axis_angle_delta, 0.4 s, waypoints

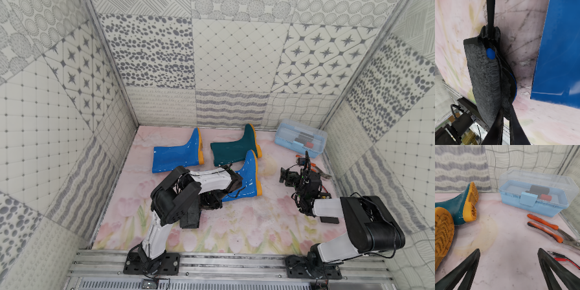R 389 -294 95, 91 -4 -41, -4 -100 1, 92. L 210 134 51, -7 46 -89, 7 -88 -46, 9. Camera -114 93 874, 64 -2 -77, 2 -100 4

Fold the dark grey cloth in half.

right position: 0.0 0.0 0.0
left position: 0.5 -0.9 -0.5; rotation: 0.93 -0.37 -0.07 3.2; gripper: 0.7
